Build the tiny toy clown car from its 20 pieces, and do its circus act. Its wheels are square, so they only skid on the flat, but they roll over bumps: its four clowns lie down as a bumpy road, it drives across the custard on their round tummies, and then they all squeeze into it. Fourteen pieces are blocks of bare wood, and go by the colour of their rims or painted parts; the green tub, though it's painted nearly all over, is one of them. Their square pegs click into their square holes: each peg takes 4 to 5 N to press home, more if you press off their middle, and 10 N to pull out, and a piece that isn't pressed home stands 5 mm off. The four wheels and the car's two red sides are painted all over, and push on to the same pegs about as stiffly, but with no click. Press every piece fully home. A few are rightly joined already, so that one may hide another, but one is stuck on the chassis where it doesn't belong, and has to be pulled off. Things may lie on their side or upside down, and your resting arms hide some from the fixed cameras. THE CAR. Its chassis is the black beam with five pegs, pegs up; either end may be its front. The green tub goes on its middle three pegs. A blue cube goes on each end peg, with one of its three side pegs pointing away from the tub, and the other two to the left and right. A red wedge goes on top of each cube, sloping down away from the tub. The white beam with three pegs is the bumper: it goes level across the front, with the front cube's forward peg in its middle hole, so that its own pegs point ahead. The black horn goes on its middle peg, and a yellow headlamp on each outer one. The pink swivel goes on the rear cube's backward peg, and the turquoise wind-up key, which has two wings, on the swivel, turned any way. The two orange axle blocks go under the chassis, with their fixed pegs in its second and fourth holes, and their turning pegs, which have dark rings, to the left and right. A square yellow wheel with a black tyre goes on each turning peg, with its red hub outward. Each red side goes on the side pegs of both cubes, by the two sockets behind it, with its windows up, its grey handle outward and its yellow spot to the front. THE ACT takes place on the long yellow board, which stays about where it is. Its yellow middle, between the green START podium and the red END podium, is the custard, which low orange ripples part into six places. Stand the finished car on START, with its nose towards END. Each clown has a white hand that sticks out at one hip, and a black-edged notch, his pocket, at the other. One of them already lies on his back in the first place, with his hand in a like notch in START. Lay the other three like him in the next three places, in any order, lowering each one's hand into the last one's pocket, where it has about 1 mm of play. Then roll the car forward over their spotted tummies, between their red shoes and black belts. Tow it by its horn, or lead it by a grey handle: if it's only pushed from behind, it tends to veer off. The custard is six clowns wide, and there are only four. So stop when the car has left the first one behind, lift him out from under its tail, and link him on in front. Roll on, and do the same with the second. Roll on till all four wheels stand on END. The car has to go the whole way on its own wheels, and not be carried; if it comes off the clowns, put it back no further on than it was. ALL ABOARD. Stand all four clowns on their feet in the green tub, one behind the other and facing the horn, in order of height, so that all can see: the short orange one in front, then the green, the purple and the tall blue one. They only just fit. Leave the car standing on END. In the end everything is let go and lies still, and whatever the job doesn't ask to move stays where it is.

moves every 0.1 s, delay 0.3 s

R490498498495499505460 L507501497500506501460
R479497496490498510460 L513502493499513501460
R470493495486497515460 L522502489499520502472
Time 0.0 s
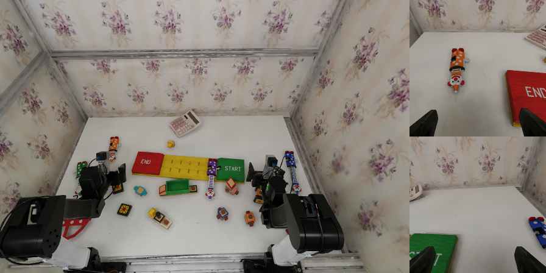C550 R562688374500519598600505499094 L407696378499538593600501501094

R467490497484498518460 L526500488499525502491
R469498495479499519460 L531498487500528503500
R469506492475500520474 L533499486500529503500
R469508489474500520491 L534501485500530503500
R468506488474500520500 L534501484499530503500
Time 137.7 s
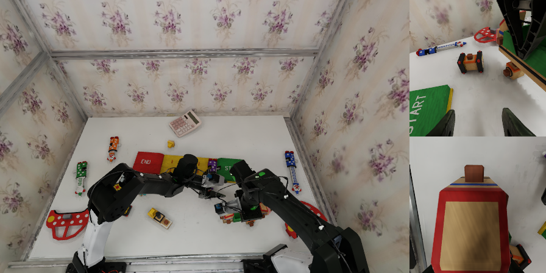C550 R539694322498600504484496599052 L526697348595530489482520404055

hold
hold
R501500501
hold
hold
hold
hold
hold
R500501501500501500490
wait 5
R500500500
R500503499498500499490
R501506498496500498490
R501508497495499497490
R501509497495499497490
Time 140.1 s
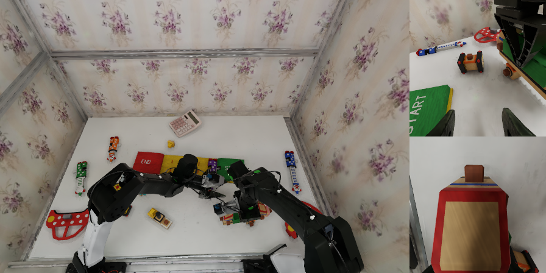C550 R539697322501600498485502599052 L526697348595530489482520404055

R503508494495499497490
R503508494495499498490
R502510492496499499490
R501512490497499501490
R500513487498500503490
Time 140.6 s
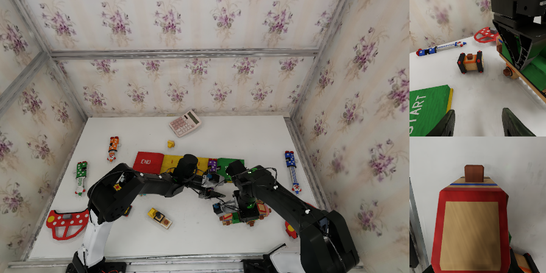C550 R539698322502600495485505599052 L526697348595530489482520404055

R499515485498500504490
R499514486496500503490
R499514488494500502490
R499514488493500501490
R498514488493499501490
R498514488493499501490
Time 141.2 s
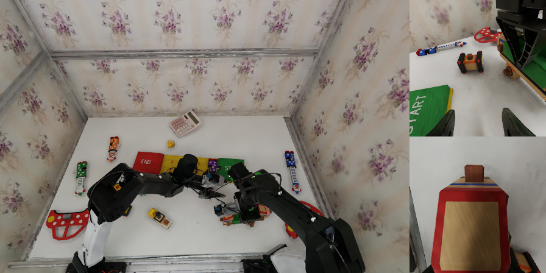C550 R539698321500600500485500599052 L526697348595530489482520404055

R498514488493500501490
R499514488493500501490
R499514488493500501490
R500508493496500501490 L490492507499495503500
R500501498499500500490 L480483515497490505500
R501500499 L480481514497490505500
R501488499 L475472518497488505500
R501476500 L474472516497487506500
R509465507500504500490 L476479512496488507500
R516459513500506500490 L478484509496490507500
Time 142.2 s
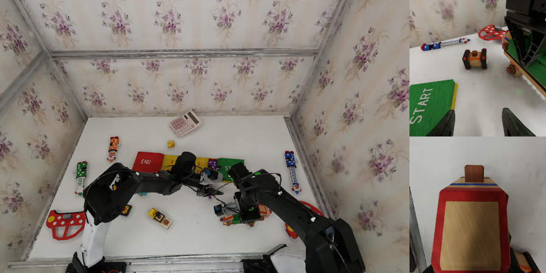C550 R539698321500600500485500599052 L523694352594533494488518402055

R520465511499507500490 L482490506496492506500
R524469510497506499490 L484493505497493505500
R526472510496506499490 L487491505498494504500
R528470513497506499490 L488487505499494503500
R529473517498507499490 L495488502504493502500
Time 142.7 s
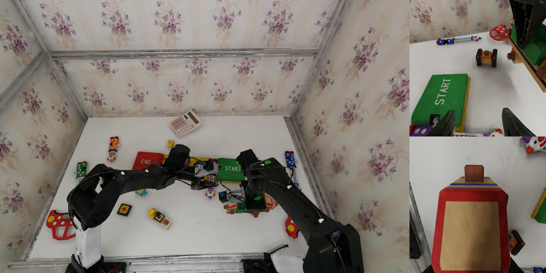C550 R543687327499600503495497600052 L518689355593538501496514401055

R531478519498507500490 L502490499509493502500
R532484519498508500490 L508493496512493502500
R533493520498508500490 L512497494515493502500
R531500521498508500490 L513498496517492501500
R530505522499508500490 L511497501519490501500
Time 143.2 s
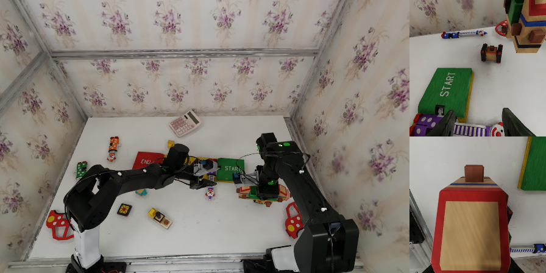C550 R555678336499600501511499599052 L517689356591542507501515401055

R523515519500506500490 L513498503522489501500
R516521517502503500490 L514500503524488501500
R508517512 L510500504520489501500
R503519506 L509506505519489502500
R501517504 L508509506519488502500
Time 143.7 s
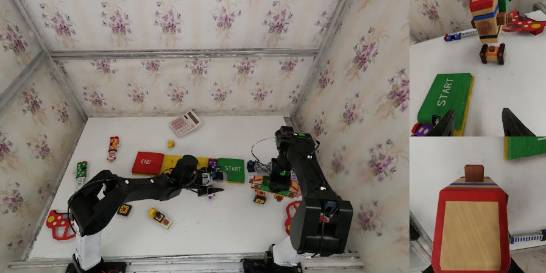C550 R567681344499600498526502596052 L524691352589542520506532405055

R501515502 L506509507517489502500
R501513502 L504508505516490502500
R501511502 L504504505514491502500
R501510501 L502502505513491501500
R501507501 L500501505510493501500
